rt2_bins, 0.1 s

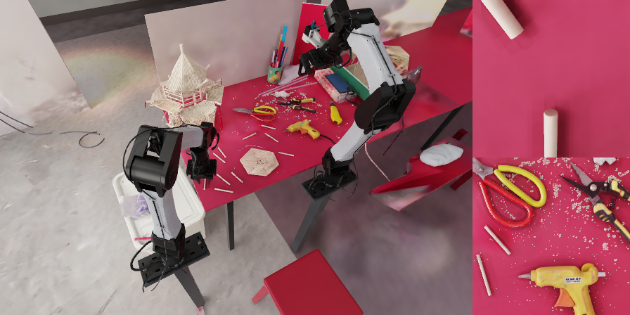R 281 -354 317, 50 1 -87, 1 -100 -1, 95. L 210 118 27, -2 1 -100, -45 -89 0, 34. Camera -323 254 836, 56 -28 -78, -46 -89 0

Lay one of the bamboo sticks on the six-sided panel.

0 128 128 128 128 128 128 0 128 128 126 128 128 128 166
